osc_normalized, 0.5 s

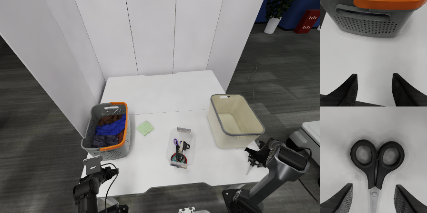R 221 -515 37, -1 2 -100, -75 -66 0, 48. L 173 346 216, 56 11 -82, 18 -98 0, 41. Camera -94 70 936, 69 -3 -73, -7 -100 -3

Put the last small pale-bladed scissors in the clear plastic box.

[-0.008, -0.021, -0.102, -0.003, -0.001, -0.042, 0.04, 0.000, 0.000, 0.000, 0.000, 0.000, 0.000, 0.17]
